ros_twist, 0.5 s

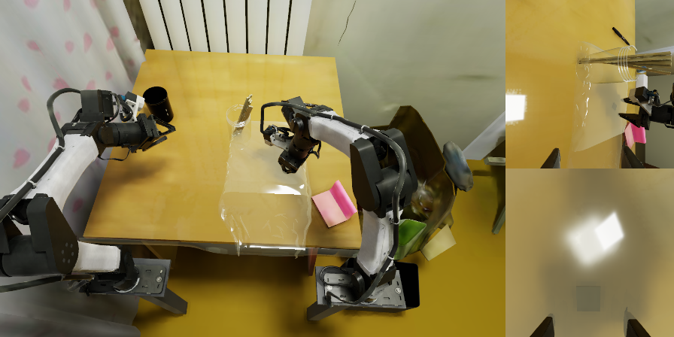R 354 -125 36, 8 14 -99, 84 -54 -1, 51. L 346 226 187, 52 -64 -57, 3 -65 76, 43. Camera -147 -31 841, 51 2 -86, 5 -100 0

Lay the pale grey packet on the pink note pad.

right_twist: {linear: {x: -0.005, y: -0.001, z: -0.027}, angular: {x: 0.01, y: 0.00, z: -0.02}}
right_gripper: {position: 0.050}
left_twist: {linear: {x: 0.000, y: 0.000, z: 0.000}, angular: {x: 0.00, y: 0.00, z: 0.00}}
left_gripper: {position: 0.044}
